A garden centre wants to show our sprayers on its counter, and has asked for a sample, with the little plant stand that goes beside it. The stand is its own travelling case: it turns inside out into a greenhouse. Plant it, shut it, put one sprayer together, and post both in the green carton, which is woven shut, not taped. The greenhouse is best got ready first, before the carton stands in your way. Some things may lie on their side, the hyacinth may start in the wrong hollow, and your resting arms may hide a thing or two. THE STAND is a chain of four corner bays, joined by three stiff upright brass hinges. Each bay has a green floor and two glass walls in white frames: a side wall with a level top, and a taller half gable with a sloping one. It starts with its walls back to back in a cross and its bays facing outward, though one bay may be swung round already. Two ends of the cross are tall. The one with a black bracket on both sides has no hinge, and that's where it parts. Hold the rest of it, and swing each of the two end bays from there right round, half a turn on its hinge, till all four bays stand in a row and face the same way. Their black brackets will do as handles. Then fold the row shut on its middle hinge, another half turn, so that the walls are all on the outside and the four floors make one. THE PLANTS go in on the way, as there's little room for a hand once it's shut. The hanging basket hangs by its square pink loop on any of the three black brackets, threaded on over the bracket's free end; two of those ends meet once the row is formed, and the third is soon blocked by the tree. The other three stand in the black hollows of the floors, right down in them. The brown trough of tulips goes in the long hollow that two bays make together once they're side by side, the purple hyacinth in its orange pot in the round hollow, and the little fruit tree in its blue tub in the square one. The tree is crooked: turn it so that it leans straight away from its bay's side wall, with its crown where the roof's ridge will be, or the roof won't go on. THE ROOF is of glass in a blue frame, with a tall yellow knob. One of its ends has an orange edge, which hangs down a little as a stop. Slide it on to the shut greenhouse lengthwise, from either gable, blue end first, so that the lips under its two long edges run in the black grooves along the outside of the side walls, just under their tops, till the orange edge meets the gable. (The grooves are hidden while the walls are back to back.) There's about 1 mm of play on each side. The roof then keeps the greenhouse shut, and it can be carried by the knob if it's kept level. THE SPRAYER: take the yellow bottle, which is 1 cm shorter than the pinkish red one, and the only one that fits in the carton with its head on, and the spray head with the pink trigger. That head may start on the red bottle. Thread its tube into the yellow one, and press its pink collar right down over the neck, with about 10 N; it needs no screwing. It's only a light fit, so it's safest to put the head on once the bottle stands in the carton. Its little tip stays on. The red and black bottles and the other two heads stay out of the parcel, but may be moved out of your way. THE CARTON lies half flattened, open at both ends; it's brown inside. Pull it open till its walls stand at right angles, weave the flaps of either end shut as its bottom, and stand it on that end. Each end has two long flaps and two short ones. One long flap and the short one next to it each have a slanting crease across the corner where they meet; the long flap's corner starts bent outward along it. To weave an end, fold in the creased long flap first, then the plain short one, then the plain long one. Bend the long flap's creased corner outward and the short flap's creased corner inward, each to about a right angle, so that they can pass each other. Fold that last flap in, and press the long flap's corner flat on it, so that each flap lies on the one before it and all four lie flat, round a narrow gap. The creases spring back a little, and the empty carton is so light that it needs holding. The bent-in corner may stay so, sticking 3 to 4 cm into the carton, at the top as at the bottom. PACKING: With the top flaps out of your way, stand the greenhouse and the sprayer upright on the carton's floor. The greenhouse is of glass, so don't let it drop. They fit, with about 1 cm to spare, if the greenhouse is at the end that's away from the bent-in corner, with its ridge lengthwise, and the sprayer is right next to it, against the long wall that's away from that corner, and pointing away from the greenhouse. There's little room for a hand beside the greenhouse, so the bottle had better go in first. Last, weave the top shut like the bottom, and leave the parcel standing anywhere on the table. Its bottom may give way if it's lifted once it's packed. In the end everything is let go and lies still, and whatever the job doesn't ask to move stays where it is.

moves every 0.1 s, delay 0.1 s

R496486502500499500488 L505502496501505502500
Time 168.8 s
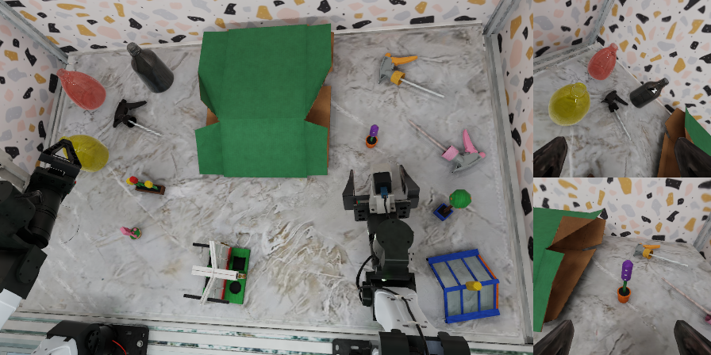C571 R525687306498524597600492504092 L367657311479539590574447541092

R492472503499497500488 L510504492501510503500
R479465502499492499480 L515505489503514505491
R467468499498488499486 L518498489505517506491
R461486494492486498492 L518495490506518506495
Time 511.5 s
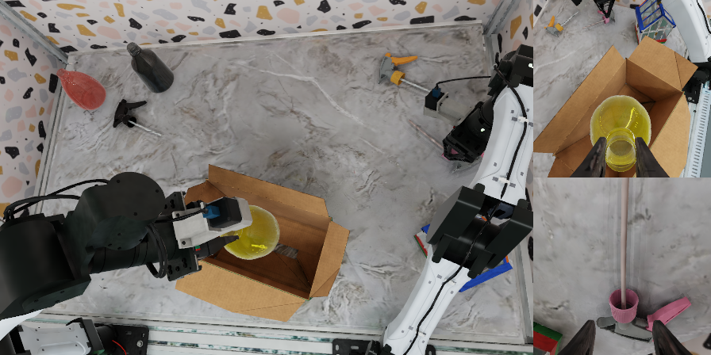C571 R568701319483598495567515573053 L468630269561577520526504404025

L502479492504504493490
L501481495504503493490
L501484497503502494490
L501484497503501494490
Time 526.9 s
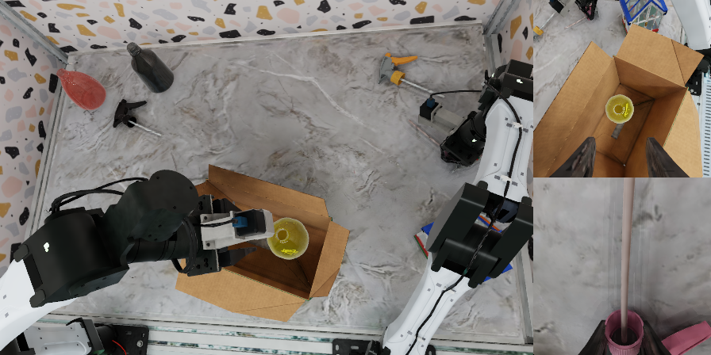C571 R567709319483599498567513574030 L472640268561579512514505401044

R500500500500500500471
R500500500500500500471
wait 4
R492489500 L498499496504502502500
R483478500 L495498493508505505500
R479465501501500500490 L492495488514508508500
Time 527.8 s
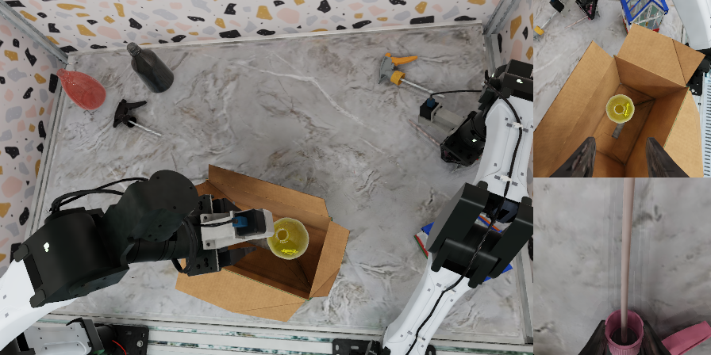C571 R567707319483599499567512574030 L472640268560579514514507401044

R475456501 L488492484518511511500
R480452506506501499490 L485490483519511511500
R488451509510503498490 L482487485519510510500
R493453509512504498490 L480486487518509509500
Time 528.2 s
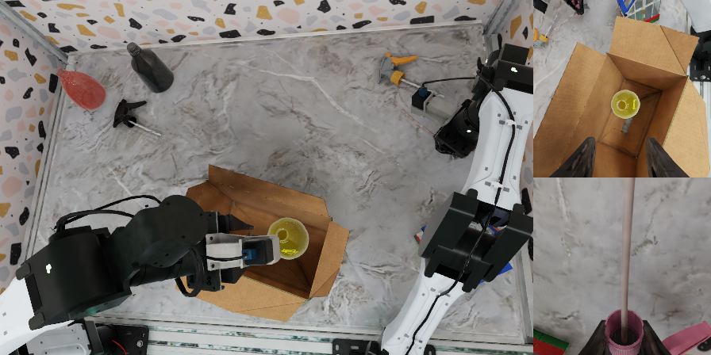C571 R561696321485599504565507576030 L472640264555581520503521402044

R493454510513505498490 L481488489517508509500
R489456512513505499490 L481492489516508510500
R486456515514505499490 L482494489515508511500
R488468514511504500490 L484497491511506509500
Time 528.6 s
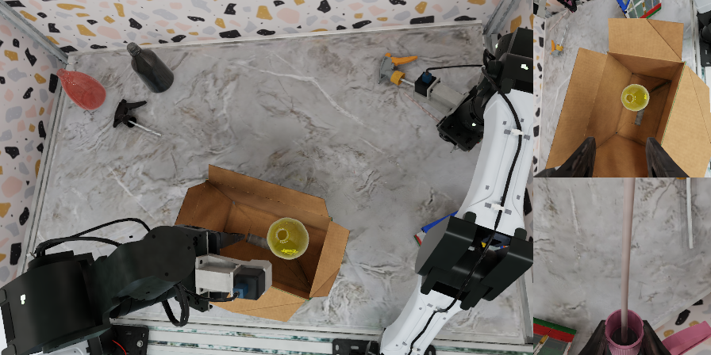C571 R559680323488598518568495574030 L469635261552580529493539408044

R486467514512505500490 L483497491511506509505
R483465513512506501490 L483496490512506509505
R479459512514506502490 L482495488514507510500
R482467510511505502490 L484498490511506509500
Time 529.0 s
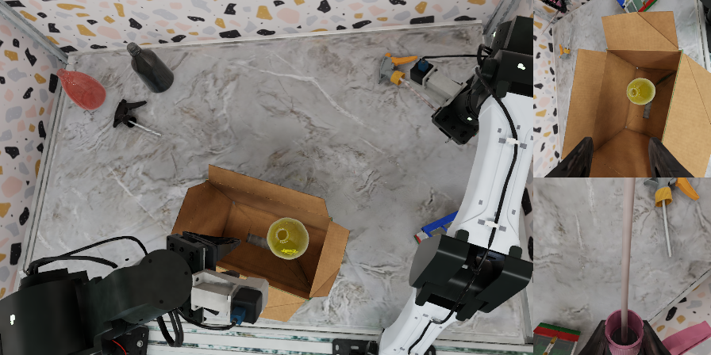C571 R554670325489595528570487571030 L467633258550579535485548414048

R479469509510506503490 L483499491511506510500
R477472508509506505490 L482500492512506511500
R472469508510507506490 L482499489514507512500
R477474508509506505490 L483499491511505510500
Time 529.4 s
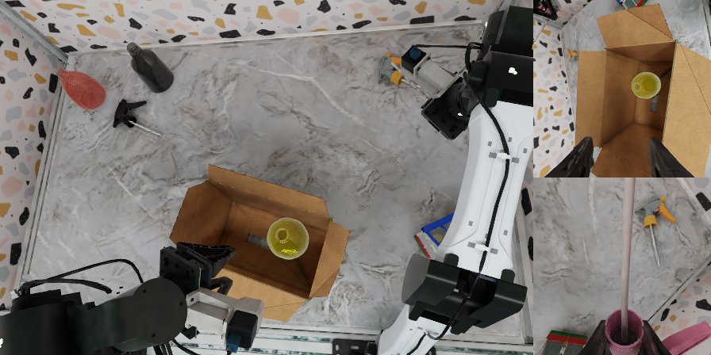C571 R548660326488592537572483567030 L466632255548578541476556421048

R475473505508506506490 L482498493512505509500
R473474504507507507490 L481498493512505510500
R468473503507507509490 L481498491514507511500
R473478504507506508490 L484497493511505509500
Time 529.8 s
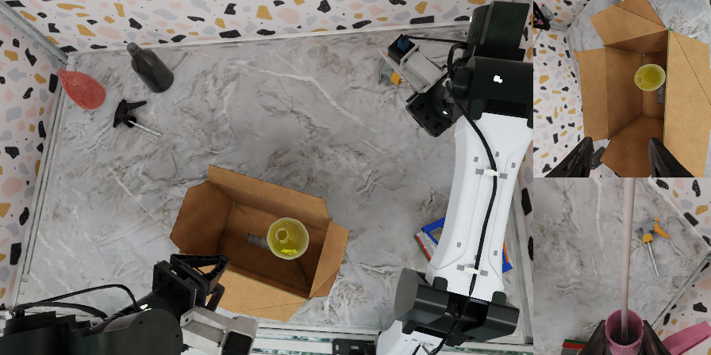C571 R539652325485589543576482563030 L464631253546575547469563429048

R472477502506506509490 L483498494512505509500
R470477501505507510490 L483498494513505510500
R465476500505507511490 L482497491514507511500
R471480501505506509490 L484497494512505509500
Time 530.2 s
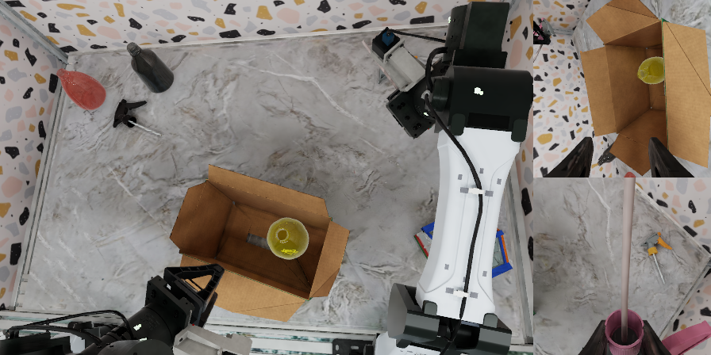C571 R530645323480586548579485559030 L462630250545572552461569439048

R471479498504506510490 L483497495512505509505
R470479497504507512490 L482498495513505510505
R463479496503507514490 L482497492515506511500
R470483499503506511490 L484498494512505510500
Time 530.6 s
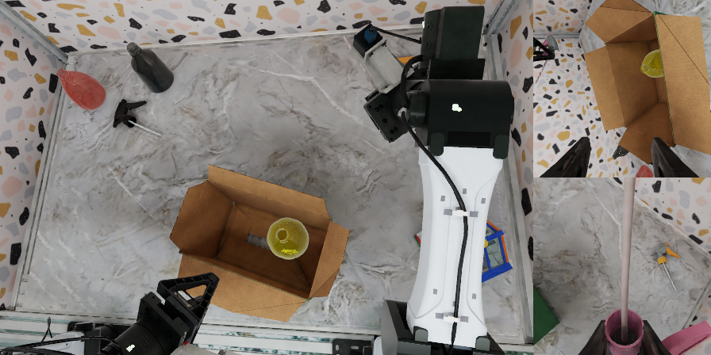C571 R522640320475583550582490556030 L460628248545569557455572448053

R470482497502506512490 L483497496513504510500
R469483496501506513490 L483497496514504510500
R463482492500506515490 L482497494515506511500
R470485495500505512490 L483497496512505510500
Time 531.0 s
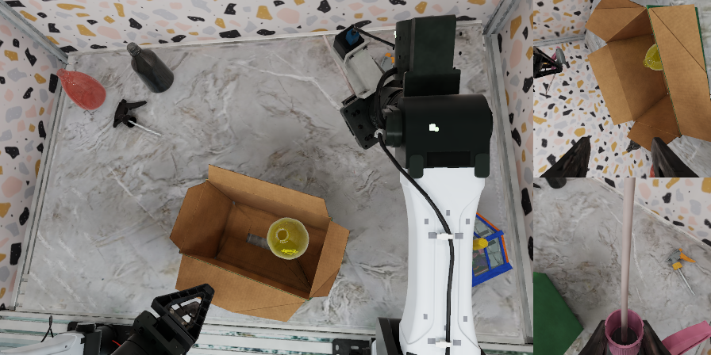C571 R510634316467580551585500553030 L459627244545564562447575461053

R470484493499506513490 L482496497513504510500
R469485492498506513490 L482496496514504510500
R463485487496506515490 L482496493516506511500
R470488491497505512490 L483497497513504510500
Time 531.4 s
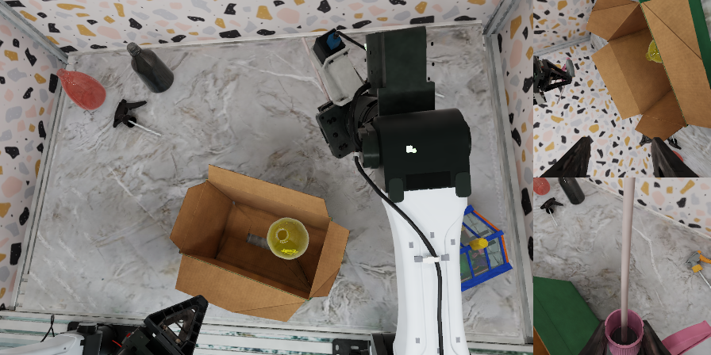C571 R500630311460577550585511551030 L457625242545559566441576472053

R472489488496506513490 L483496498513504510500
R471490486494506514490 L483496498514504510500
R465490481493506515490 L482496494516506511500
R471489489495505513490 L484497497513504510500
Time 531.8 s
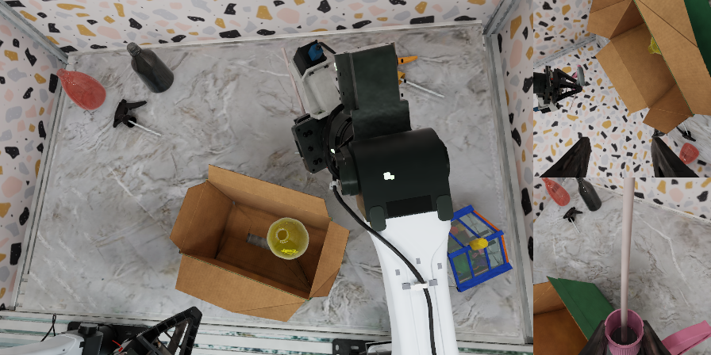C571 R491627304453575547585524547030 L455624239546554570435575484053

R472490487494505513490 L484495498514504510500
R472490486492505513490 L484495498515504510500
R466491480490505514490 L482495495517506511500
R464490475488505515490 L482495496516505511500
